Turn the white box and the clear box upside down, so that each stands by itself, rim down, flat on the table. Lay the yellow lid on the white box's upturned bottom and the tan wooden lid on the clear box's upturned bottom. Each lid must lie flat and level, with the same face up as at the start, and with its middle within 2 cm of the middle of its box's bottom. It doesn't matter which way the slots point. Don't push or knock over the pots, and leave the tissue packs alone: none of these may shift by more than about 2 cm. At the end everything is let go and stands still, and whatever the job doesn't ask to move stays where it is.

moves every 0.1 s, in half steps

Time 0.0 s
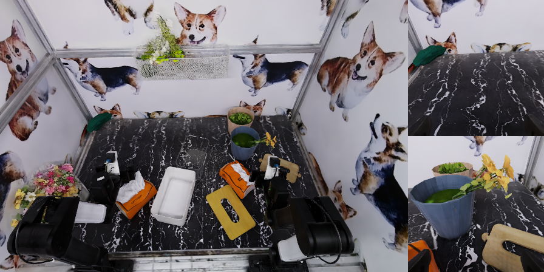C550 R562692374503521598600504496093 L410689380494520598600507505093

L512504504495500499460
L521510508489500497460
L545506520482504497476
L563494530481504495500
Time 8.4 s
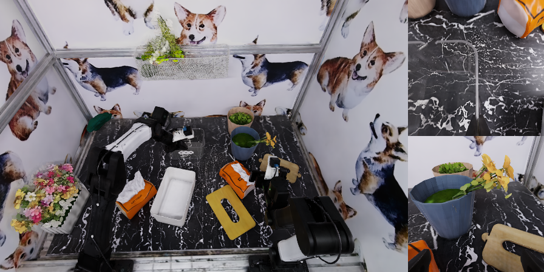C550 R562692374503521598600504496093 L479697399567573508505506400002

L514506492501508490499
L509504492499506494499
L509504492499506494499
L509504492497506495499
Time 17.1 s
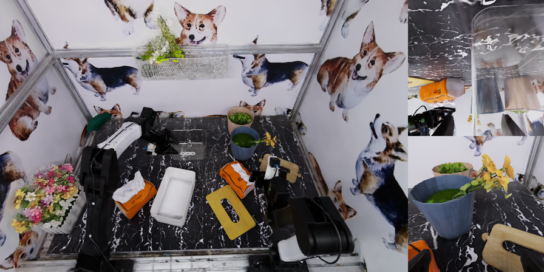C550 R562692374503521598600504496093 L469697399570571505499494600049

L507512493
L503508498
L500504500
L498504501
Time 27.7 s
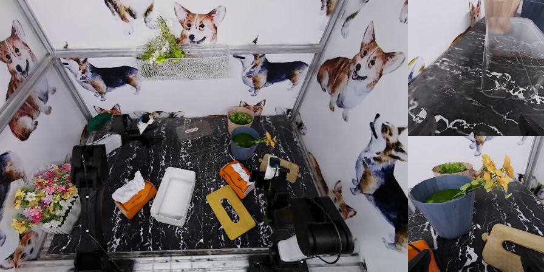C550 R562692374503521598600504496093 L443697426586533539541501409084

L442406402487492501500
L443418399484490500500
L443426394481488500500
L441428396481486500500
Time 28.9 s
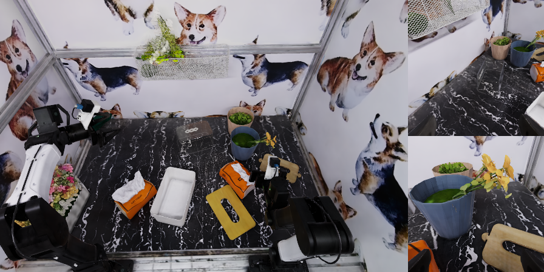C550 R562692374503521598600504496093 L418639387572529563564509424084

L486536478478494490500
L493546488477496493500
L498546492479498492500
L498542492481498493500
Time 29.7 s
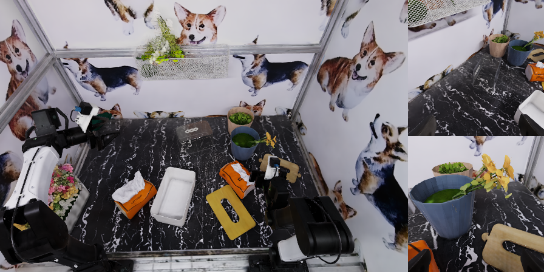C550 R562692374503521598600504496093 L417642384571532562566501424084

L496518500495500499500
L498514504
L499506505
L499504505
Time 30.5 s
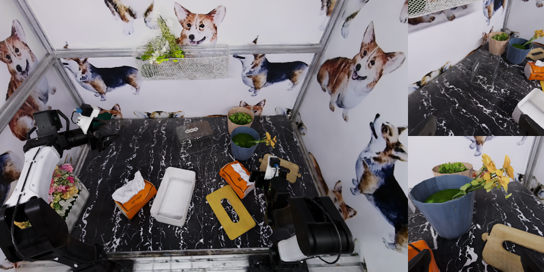C550 R562692374503521598600504496093 L417644384572533562566498425084

L500496500
L500496500
L500496500
L500496500
L500496500
hold
R505506504496502500487 L500496500
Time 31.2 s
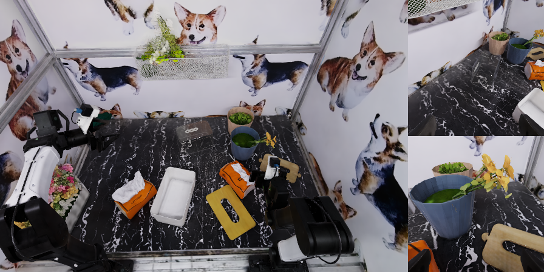C550 R562693374503521598600504496090 L417644384571533562566499425084

R509512506488502500487 L500496500
R516512511484504500493
R523506514482506502500
R527502514480508503500
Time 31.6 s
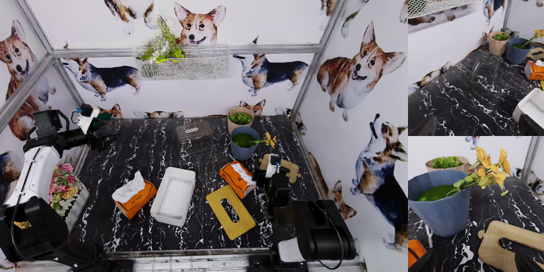C550 R565693376506527596600503493081 L417644384571533562566499425084

R530508510479508504500
R534516502473510505500
R539522495469512507500
R553528484463516509500
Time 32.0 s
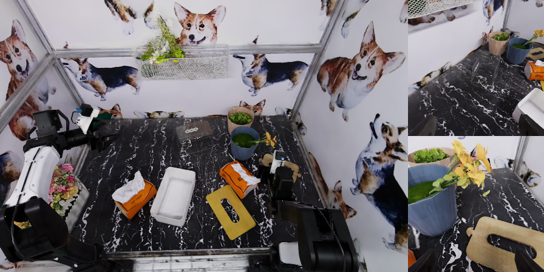C550 R571694377511537592599503487081 L417644384572533562566499424084

R565532476460520511500
R583548475453526512500
R591558477450530514500
R601570492447532516500
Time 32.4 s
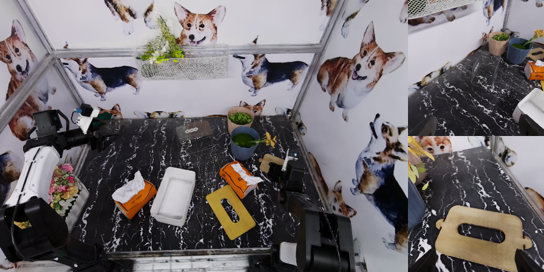C550 R586698375523554581596503471081 L417644384572533562566499424084

R604578505445532517500
R593572511451528516500
R579560510459524513500
R554542504471516511500
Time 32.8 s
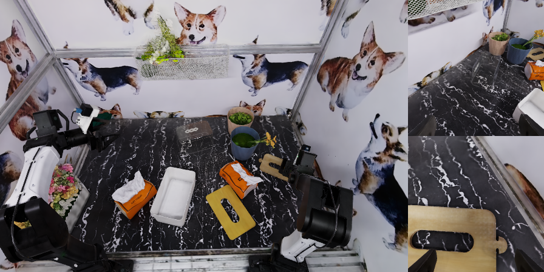C550 R601707379529572563591501458081 L417644384572533562566499424084

R538528500481512507500
R520518495486508504500
R510512494492506502500
R507506496494506501500
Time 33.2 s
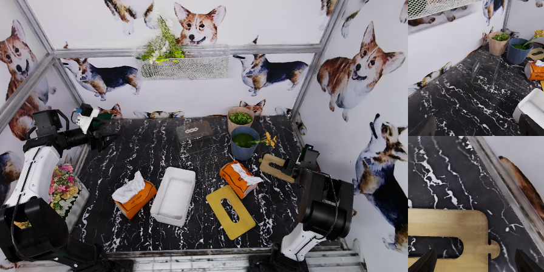C550 R603710379529576559589500455081 L417644384572533562566499424084

R507506496496504500500
R507504496496504500500
R506504499
R506504499
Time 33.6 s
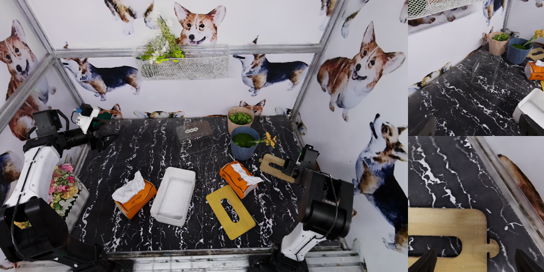C550 R604710379529576558589500455081 L417644384572533562566499424084

R504502500
hold
hold
hold
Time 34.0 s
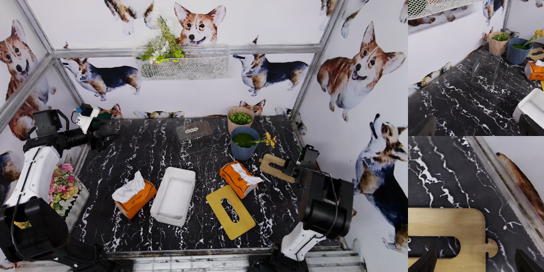C550 R604710378530577557589500454081 L417644384572533562566499424084

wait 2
R504510502503502501500
R509522504
R508536505
R505544504
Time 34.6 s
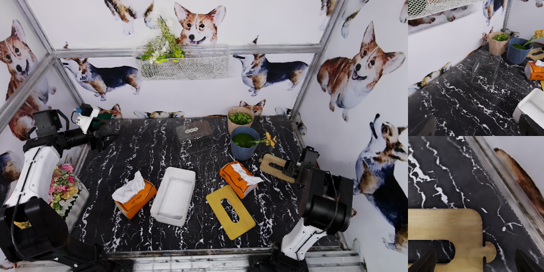C550 R606714379530578555588500452081 L417644384572533562566499424084

R498540501
R495536496503498501500
R495520496
R497510499
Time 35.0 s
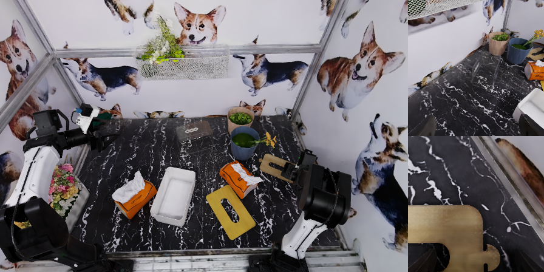C550 R606719379530578555588500452081 L417644384572533562566499424084

R495506499
R493508497
R491508494
R491510494
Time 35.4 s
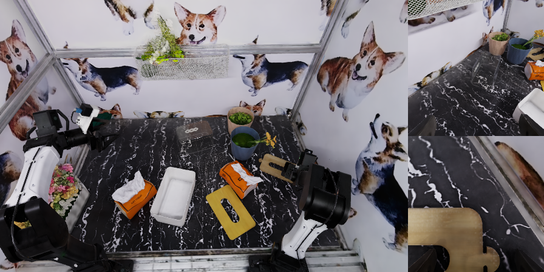C550 R606719379531577556588500452081 L417644384572533562566499424084

R492508495
R495502499
hold
hold
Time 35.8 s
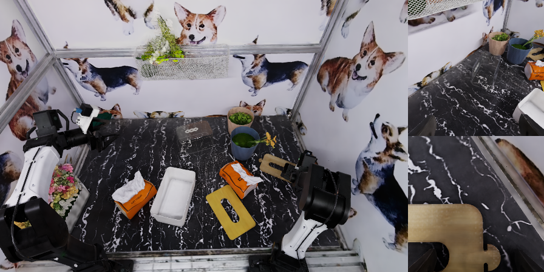C550 R606719378530577556588500452081 L417644384572533562566499424084

hold
hold
R497500499498500501460
R497502499498500501460
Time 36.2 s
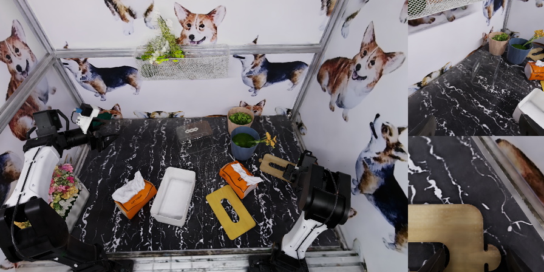C550 R605719378530577557588500452057 L417644384572533562566499424084

R499502498498500501460
R501502497497500499460
R499502498497500499460
R499502498497500499460
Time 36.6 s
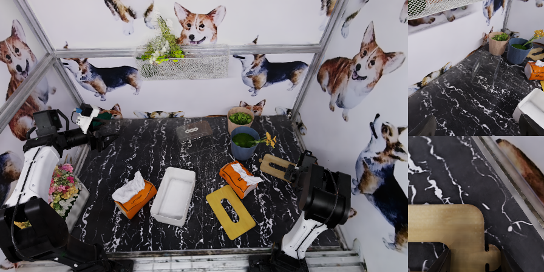C550 R605719378530577557588501452050 L417644384572533562566499424084

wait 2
R499490491493498500490
R497478483488496500490
R503442458478488495490
R507408439468480487490
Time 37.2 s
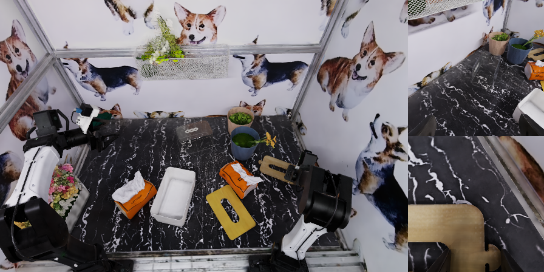C550 R605717375528581552589497455050 L417644384572533562566499424084

R511376425465472481490
R509360419465468477490
R485364413464464480490
R463372408463462482490
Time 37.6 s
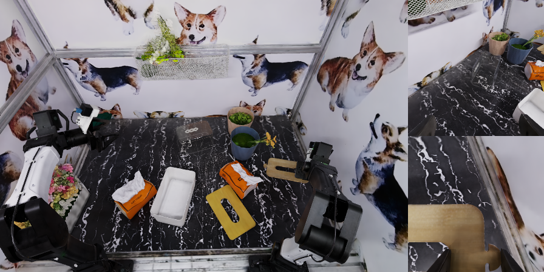C550 R606694365530584545594483469050 L417644384572533562566499424084

R428376429469460488490
R407374451476460491490
R379382487486460497490
R369392508494464501490
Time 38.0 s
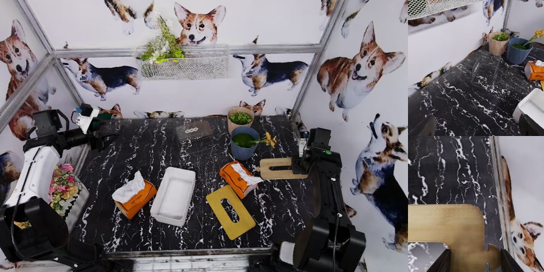C550 R591674362524586544597477492050 L417644384572533562566499424084

R364412527499470505490
R363424541502476508490
R363452563502482511490
R365472578501484513490
